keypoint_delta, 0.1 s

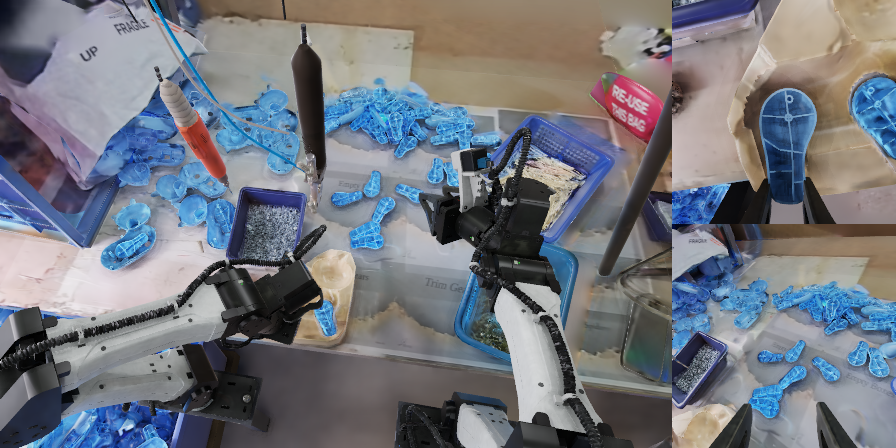R 161 627 406, -44 41 80, 90 19 39, 45. L -118 789 238, 5 97 23, 95 2 -31, 22. Camera 851, -1 87 49, 100 2 0

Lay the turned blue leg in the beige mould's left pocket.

R500500500496499498504501502 L499504500513501489489502496
